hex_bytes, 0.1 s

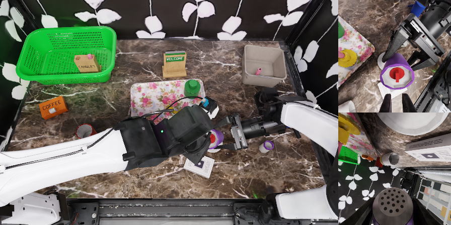R 147 602 219, -88 47 -8, 22 27 -94, 51. L 94 531 190, 57 76 33, 70 -24 -67, 16. Camera 719, 1 89 45, 100 -1 0

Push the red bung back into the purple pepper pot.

80080080080080080092F8048047FA800800800D43
